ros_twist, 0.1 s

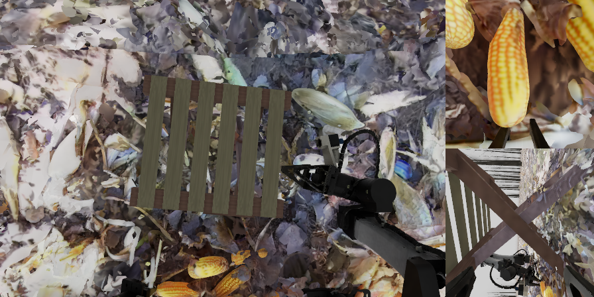R 364 -231 149, 28 96 0, 4 -2 -100, 93. L 44 108 14, -7 -51 -86, -99 11 2, 22. Camera 356 -3 823, 9 -9 -99, 0 -100 9

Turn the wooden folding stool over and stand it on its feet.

right_twist: {linear: {x: 0.000, y: 0.000, z: 0.000}, angular: {x: 0.00, y: 0.00, z: 0.00}}
right_gripper: {position: 0.093}
left_twist: {linear: {x: -0.004, y: -0.052, z: -0.005}, angular: {x: -0.02, y: -0.01, z: -0.03}}
left_gripper: {position: 0.022}
